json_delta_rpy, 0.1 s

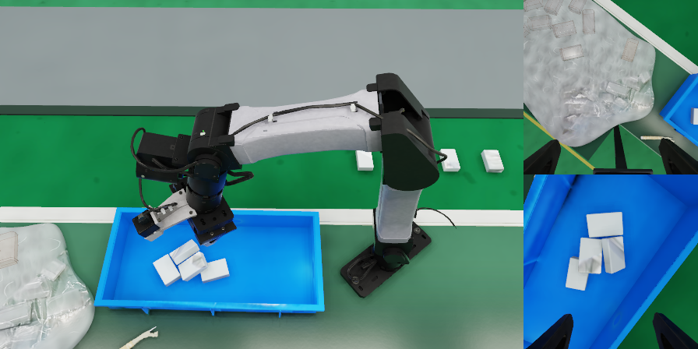R 233 -27 123, 7 19 -98, 99 -12 5, 76. L 275 354 295, 44 0 -90, 1 -100 0, 92. Camera -88 72 800, 42 -32 -85, -60 -80 0

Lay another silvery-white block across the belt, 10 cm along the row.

{"right": {"position": {"x": 2.5, "y": 20.7, "z": -3.6}, "rotation": {"roll": 0.6, "pitch": -0.7, "yaw": 1.1}, "grip": 0.83}}
